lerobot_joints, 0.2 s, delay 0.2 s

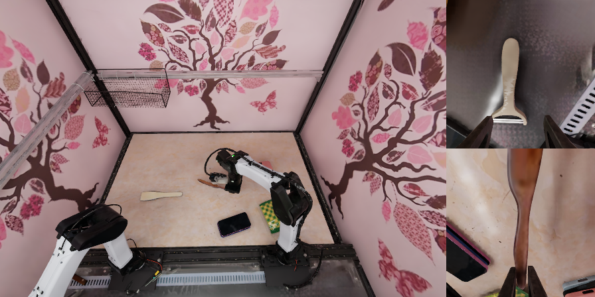R joints 36 106 82 -67 0 -38, 274 -106 89, 0 -1 -100, 96 -28 0, 11. L joints 150 73 43 -52 6 35, -179 434 62, -6 15 -99, 92 40 1, 53. Camera -127 -41 893, 64 -2 -77, -3 -100 0
{"right_j1.pos": 36.1, "right_j2.pos": 106.0, "right_j3.pos": 82.3, "right_j4.pos": -66.6, "right_j5.pos": 0.1, "right_j6.pos": -37.9, "right_grip.pos": 11, "left_j1.pos": 149.6, "left_j2.pos": 73.4, "left_j3.pos": 43.3, "left_j4.pos": -52.3, "left_j5.pos": 5.7, "left_j6.pos": 35.1, "left_grip.pos": 57}

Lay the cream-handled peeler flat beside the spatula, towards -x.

{"right_j1.pos": 36.1, "right_j2.pos": 106.0, "right_j3.pos": 82.3, "right_j4.pos": -66.6, "right_j5.pos": 0.1, "right_j6.pos": -37.9, "right_grip.pos": 0, "left_j1.pos": 153.4, "left_j2.pos": 74.5, "left_j3.pos": 43.7, "left_j4.pos": -49.2, "left_j5.pos": 9.3, "left_j6.pos": 40.6, "left_grip.pos": 56}
